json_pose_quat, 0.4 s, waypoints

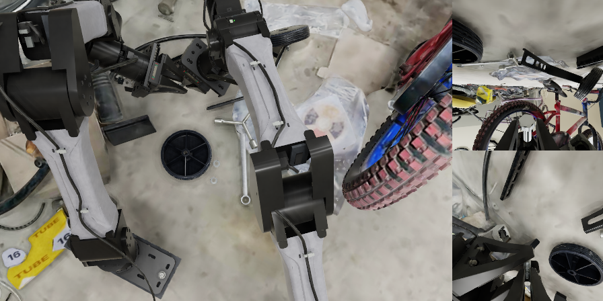R 356 234 138, -18 51 -84, -6 -86 -51, 7. L 350 251 116, 24 -79 -56, 96 29 -1, 21. Camera 90 17 851, 23 11 -97, 45 -89 0
{"right": {"position": [0.356, 0.234, 0.138], "rotation": [0.264, -0.960, 0.004, 0.093], "gripper": 0.007}, "left": {"position": [0.350, 0.251, 0.116], "rotation": [0.374, 0.526, 0.710, -0.281], "gripper": 0.021}}

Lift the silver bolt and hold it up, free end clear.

{"right": {"gripper": 0.000}, "left": {"position": [0.351, 0.250, 0.119], "rotation": [0.381, 0.520, 0.709, -0.288], "gripper": 0.020}}
